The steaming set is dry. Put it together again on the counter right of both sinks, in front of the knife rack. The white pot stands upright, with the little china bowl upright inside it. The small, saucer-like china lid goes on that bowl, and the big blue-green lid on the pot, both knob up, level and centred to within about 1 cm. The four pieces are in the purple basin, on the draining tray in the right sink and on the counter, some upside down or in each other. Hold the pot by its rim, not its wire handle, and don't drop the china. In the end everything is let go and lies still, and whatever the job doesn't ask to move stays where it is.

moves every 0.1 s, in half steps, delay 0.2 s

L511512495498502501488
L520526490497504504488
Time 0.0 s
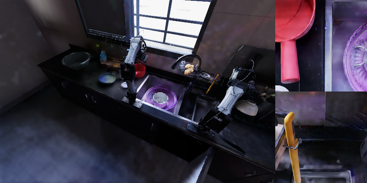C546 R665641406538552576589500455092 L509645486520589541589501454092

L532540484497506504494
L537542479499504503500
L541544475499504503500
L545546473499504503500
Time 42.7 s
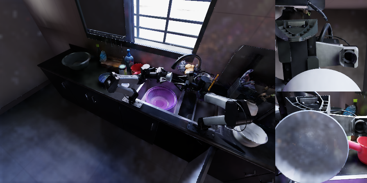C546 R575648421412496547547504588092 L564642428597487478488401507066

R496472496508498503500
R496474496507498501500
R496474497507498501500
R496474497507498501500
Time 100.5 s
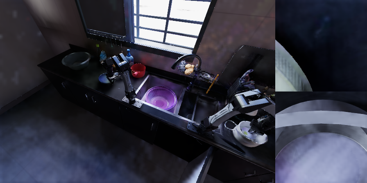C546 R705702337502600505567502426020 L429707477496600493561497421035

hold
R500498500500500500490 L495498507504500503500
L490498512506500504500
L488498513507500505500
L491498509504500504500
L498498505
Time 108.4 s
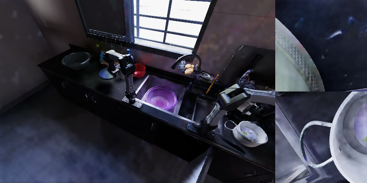C546 R684674353506598521549515414065 L445680471503600504580500440008

R429514564527526513500 L583472492513468480493
R429512564529524513500 L584474494512470479493
R432510565530522514500 L586474497513472476493
R433510567530520514500 L586474497512472474493
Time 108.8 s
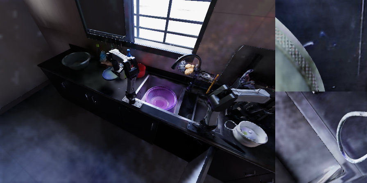C546 R673673362508594532539526412065 L458675467510599511588496453008

R433508567532518515500 L588474501511474472493
R432508565533518517500 L588474501511476472493
R429506564534514519500 L589474503510480470493
R429506564535512521500 L589472500509482469493
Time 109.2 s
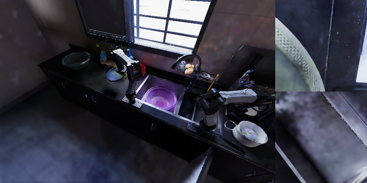C546 R663672371511589545532540414065 L471671465519596518593488464008

R428506563534508523500 L589472500508484467493
R428506561535506525500 L589472500509486464493
R426506557534502528500 L590472497508488462493
R423506556533500530500 L592472496505490462493
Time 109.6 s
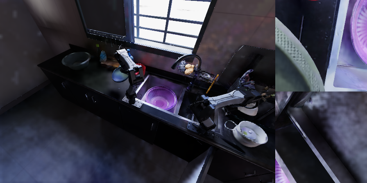C546 R651669381511579560530555422065 L484666464530592526593478470008

R421506553532496533500 L592470496505494462493
R419506547531492536500 L591468495504494460493
R417508544530488538500 L590468493504496458493
R416508542529484539500 L589466491501498457493
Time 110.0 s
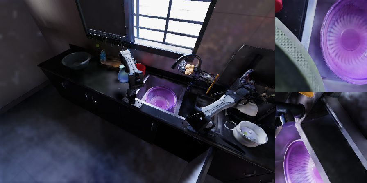C546 R639667389503566575530571436065 L498662461544585531589465472008

R413506537525480541500 L589466485497502454493
R414508534521478546500 L589464480495504453493
R417508530516474546500 L589464476492508453493
R418510528513472545500 L589460473490510453493
